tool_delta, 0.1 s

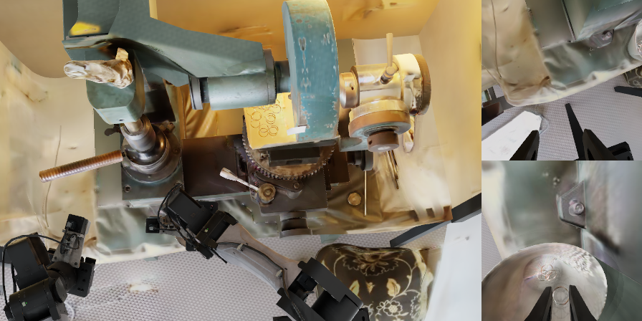R -98 1307 216, -21 94 28, 2 -28 96, 18. L -319 1206 120, 10 91 39, 97 0 -25, 45. Camera 1367, 0 97 26, 100 0 0

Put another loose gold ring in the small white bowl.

R495493515504496499513 L500500500500500500499
